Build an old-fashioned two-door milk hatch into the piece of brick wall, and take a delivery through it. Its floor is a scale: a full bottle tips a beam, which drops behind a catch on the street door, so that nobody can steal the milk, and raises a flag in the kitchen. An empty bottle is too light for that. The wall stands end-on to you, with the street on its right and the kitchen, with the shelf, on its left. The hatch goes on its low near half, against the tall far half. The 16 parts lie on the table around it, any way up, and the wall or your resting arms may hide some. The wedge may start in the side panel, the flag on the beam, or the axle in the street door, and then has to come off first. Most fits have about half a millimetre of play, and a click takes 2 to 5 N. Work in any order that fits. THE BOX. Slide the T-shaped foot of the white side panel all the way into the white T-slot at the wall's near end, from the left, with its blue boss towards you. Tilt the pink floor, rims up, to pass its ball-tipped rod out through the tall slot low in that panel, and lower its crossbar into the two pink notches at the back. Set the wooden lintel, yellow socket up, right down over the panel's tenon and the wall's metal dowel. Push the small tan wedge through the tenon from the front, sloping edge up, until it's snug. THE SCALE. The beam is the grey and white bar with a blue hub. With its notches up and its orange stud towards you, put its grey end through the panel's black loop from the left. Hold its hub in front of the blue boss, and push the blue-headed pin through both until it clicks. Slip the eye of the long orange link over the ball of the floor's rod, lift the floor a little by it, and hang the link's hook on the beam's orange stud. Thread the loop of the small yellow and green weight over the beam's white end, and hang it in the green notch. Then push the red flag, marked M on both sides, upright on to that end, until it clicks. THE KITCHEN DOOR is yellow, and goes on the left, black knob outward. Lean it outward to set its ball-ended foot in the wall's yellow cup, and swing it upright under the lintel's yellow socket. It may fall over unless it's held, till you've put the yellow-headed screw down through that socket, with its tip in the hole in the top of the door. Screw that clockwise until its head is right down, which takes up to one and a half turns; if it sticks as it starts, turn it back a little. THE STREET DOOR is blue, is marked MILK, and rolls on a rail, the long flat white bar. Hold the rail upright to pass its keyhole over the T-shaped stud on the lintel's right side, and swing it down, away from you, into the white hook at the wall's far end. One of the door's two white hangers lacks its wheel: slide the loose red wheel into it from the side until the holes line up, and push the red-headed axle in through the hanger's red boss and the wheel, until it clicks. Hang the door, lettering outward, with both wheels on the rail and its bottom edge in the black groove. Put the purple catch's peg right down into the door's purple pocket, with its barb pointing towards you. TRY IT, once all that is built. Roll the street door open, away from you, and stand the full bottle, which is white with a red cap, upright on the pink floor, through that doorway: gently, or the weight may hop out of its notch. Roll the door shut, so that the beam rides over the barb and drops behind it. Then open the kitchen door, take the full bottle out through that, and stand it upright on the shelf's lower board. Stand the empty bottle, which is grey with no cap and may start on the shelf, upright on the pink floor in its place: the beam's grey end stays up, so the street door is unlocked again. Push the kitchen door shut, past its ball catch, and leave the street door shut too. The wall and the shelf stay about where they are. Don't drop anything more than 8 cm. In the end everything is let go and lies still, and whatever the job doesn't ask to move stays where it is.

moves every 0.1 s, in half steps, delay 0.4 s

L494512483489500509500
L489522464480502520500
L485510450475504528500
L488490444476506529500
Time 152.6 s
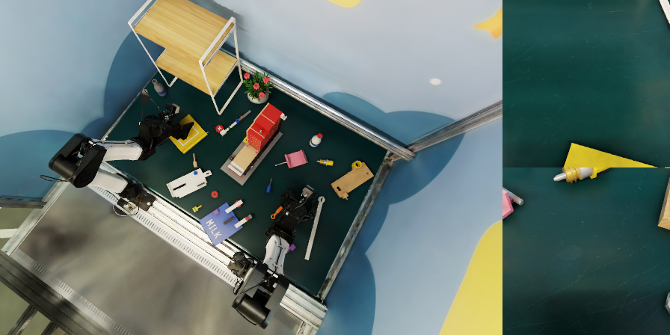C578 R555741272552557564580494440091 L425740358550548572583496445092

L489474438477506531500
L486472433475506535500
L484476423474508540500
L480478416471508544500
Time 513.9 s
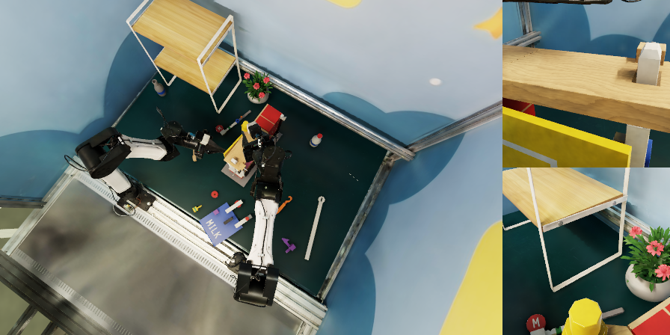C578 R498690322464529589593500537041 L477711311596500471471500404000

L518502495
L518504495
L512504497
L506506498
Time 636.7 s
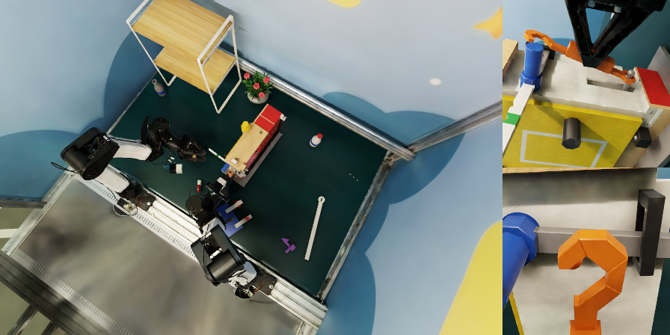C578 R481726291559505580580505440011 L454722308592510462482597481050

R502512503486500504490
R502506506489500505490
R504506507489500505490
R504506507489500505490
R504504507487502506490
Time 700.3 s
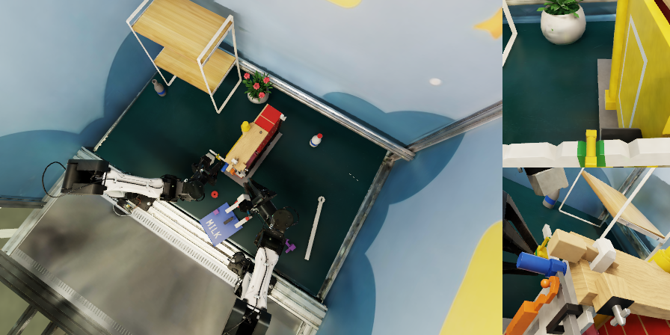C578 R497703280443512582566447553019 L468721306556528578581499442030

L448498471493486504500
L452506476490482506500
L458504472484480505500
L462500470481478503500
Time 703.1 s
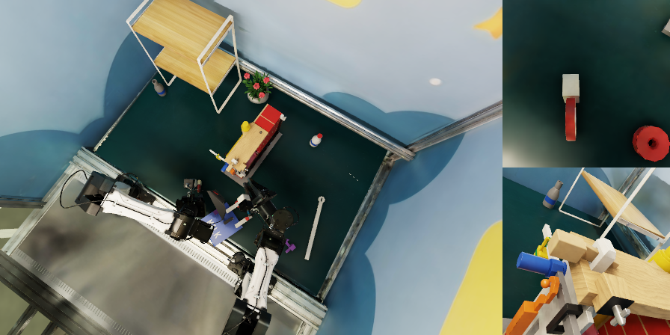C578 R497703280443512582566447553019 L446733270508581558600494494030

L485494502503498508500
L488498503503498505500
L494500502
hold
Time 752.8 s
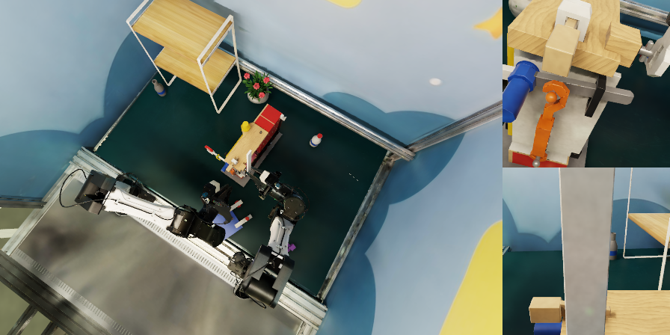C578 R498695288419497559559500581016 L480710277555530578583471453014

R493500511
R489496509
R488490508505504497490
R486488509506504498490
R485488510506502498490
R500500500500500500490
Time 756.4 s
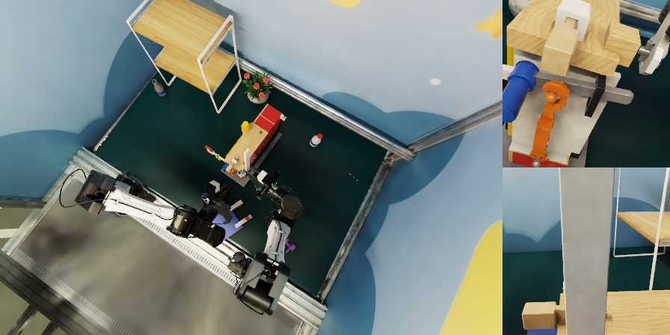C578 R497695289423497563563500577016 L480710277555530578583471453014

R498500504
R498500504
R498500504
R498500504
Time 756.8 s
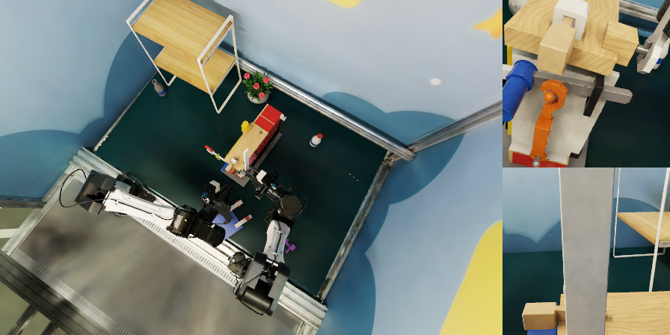C578 R496695289423497564564500577016 L480710277555530578583471453014

R498500504
R498500504
R498500504
R498500504
R501500502
R507498500500502500490
R504498502
R499498503
R498498504
R496496505
R494496506
R493496507501500502490
R493498507
R494498506
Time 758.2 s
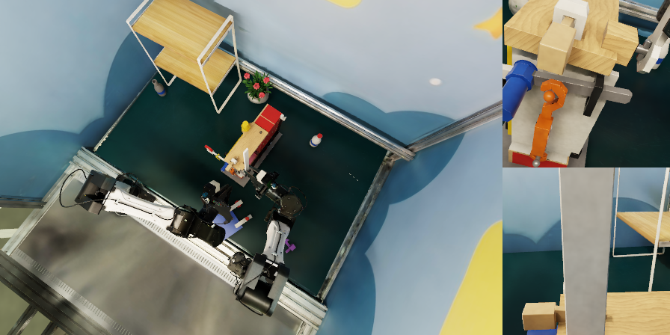C578 R496695289423498564564500577016 L480710277555530578583471453014

hold
hold
hold
hold
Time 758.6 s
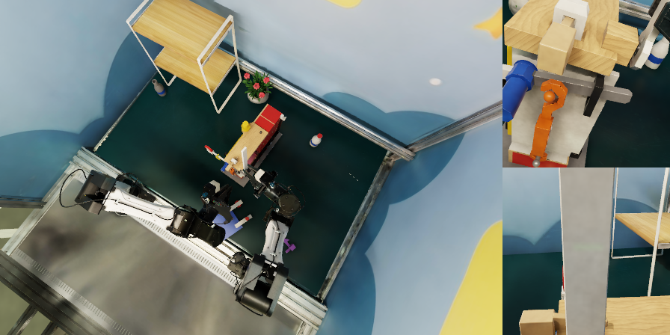C578 R495695290424497565565500576016 L480710277555530578583471453014

hold
R503498498
hold
hold
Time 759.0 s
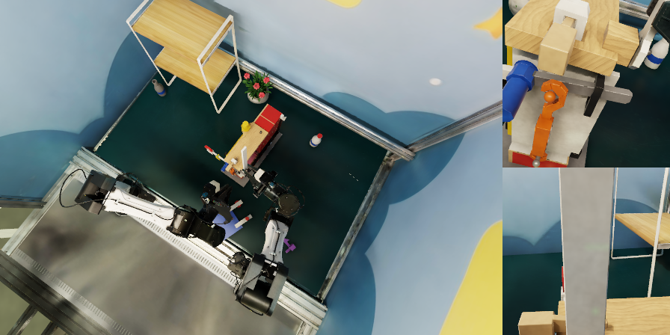C578 R495695290424497565565500576016 L480710277555530578583471453014

hold
hold
R503502501488498508490
R506504501476498515490
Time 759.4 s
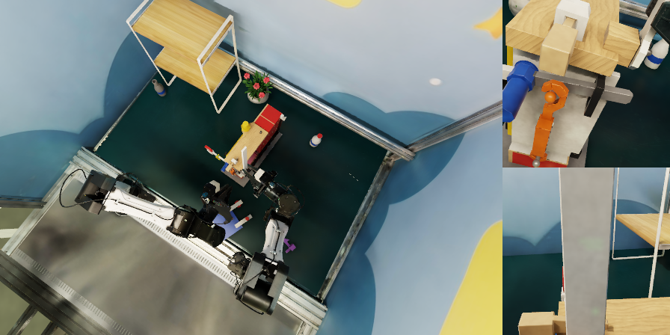C578 R495695290423497564564500577016 L480710277555530578583471453014

R505506504468498520490
R505506504465498523490
R506508506459498528490
R506508506454498532490
R507510507450498537490
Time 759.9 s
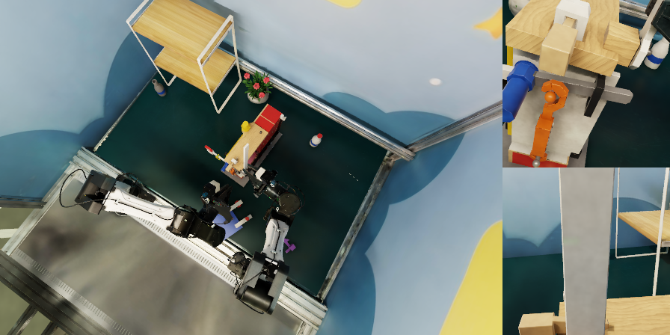C578 R495695291423497564564506577016 L480710277555530578583471453014

R507510507448498538490
R507512507446498539490
R506512506446500539490
R506512506446500539490
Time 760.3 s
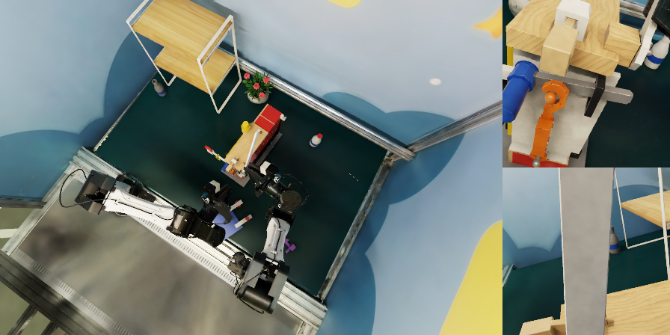C578 R496695292423499564561527574016 L480710277555530578583471453014

R506514506445500540490
R506514506445498540490 L500474507499502506500
R506514506445498540490 L499446513496502512500
R505514504450498534490 L516424521490504511500
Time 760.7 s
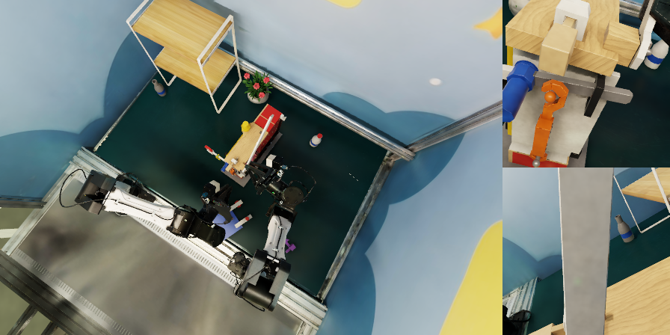C578 R496695293423500563555550567016 L480710277555530578583471453014

R504512502455498531490 L531408530485506502500
R503512501461498527490 L536412541482506502500
R502510499471498521490 L525440532486506504500
R502510499474500519490 L531446530487508501500
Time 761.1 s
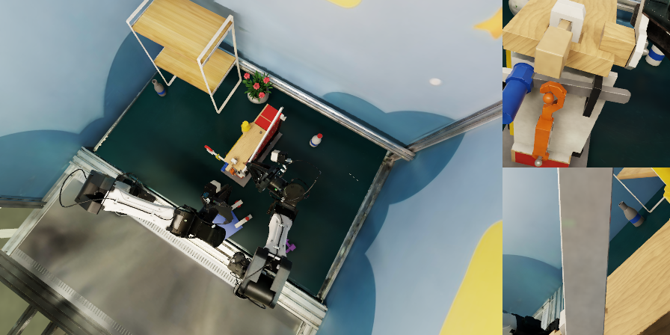C578 R497696295423502563542577549016 L480708277554532577584473452014

R502510499474498519490 L535450532487510499500
R502510499471498521490 L546442542484510494500
R502510499476498518490 L542446540486508492500
R502508499476498518490 L545452545486510490500
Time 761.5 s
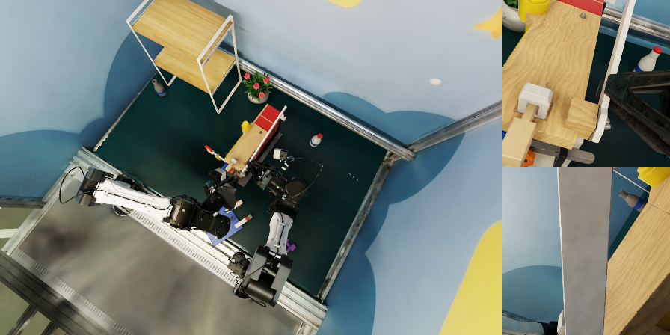C578 R498697295422503563532588536016 L486696282555537575583468455014

R502510499476498518490 L547464548488512489500
R502510499476498518490 L553466561487514487500
R502508499480498513490 L549466552489512486500
R502506499485498510490 L548468553490512485500
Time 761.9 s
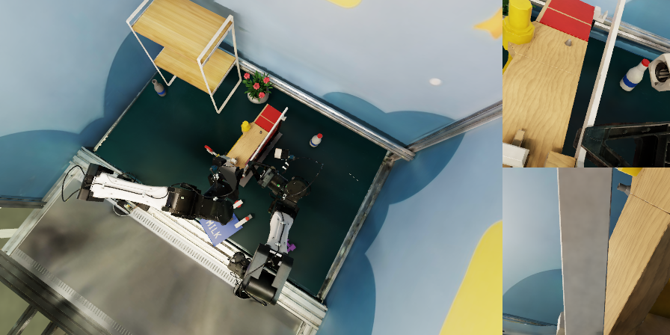C578 R498698296422503563523595523016 L491688289558540571581462456014

R502506499488500508490 L545476549491510486500
R502504499492500505490 L544484550492508488500
R502504499493500504490 L539484551494506490500
R502504499 L531484535496506490500
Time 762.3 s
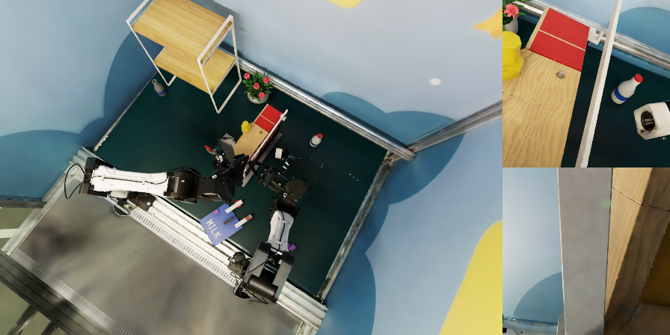C578 R499699296422504562515598513016 L495684298560542568579456457014

R502504499495500503490 L529482527496506490500
R501504497 L526484522499506491500
R502504499495500503490 L525484524499504491500
R502504499 L523486525499504491500
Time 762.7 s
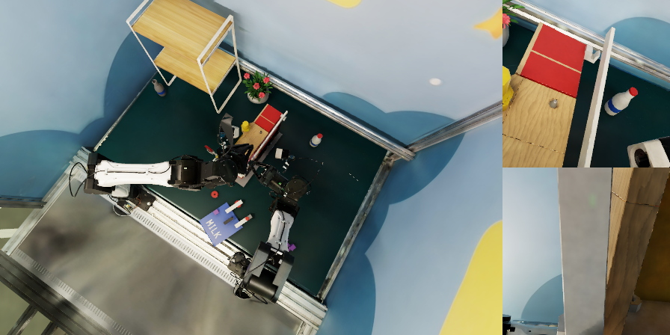C578 R499699296422504562512599508016 L499683308562543566577451459014

R502504499 L524486523499502491500
R501504497497498502490 L523484521499504491500
R501504497 L523482521499502491500
R502504499497498502490 L521484522499502491500
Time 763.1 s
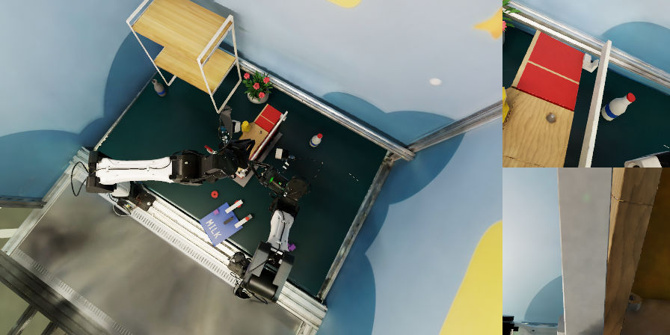C578 R499700296422504562510599506016 L500682311563542565576449459014

R500504500 L521484518500502493500
L518488510501504494500
L518490505501504494500
L516490506501504494500
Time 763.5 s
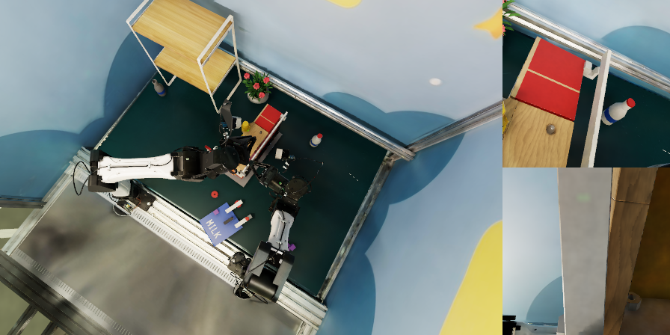C578 R499700296421504562509599505016 L501681314564542564575448460014

L516490506501504494500
L516490506501502494500
L513490506
L509492504
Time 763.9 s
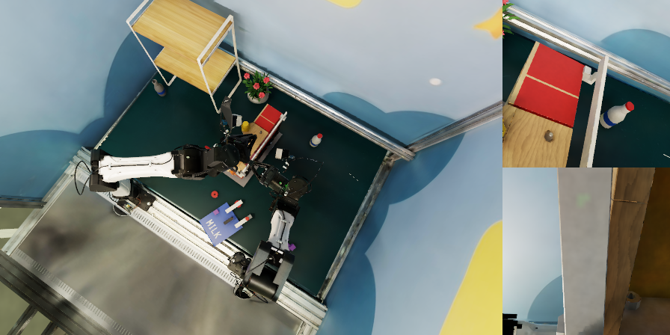C578 R499700296421504561509600504016 L502681315564542564575448460014

L504494502
L501496502
hold
hold
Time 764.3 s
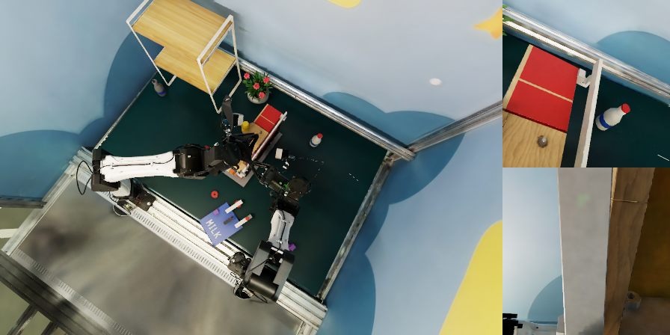C578 R499700296421504561509600504016 L503680315565541564574447459014

hold
hold
R499502498495500503490
R497504499492500505490
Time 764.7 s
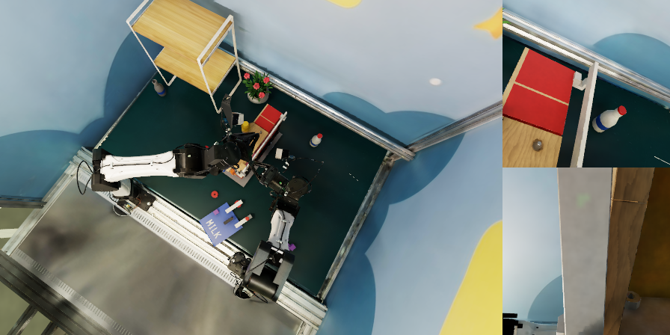C578 R499700296421504561509600504016 L504680315566540564573446458014

R499504498490500506490
R499504498491500508490
R499504498491500508490
R497504499493500507490
R497504499493500504490
R499504498493500504490
hold
